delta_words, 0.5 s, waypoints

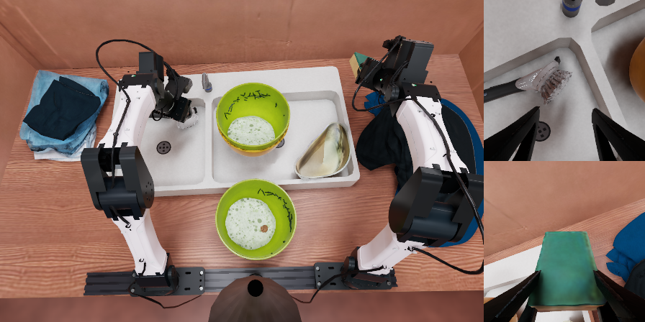R 327 654 528, -6 61 79, 95 29 -15, 55. L -213 755 473, 19 93 31, 91 -5 -40, 52. Camera 887, -3 93 38, 100 4 0

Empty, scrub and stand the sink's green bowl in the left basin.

R right 35 up 80 near 62 tipnear 1 cw 7 tipleft 14 close 40 L right 19 up 39 away 6 tipaway 5 cw 2 tipright 1 close 1
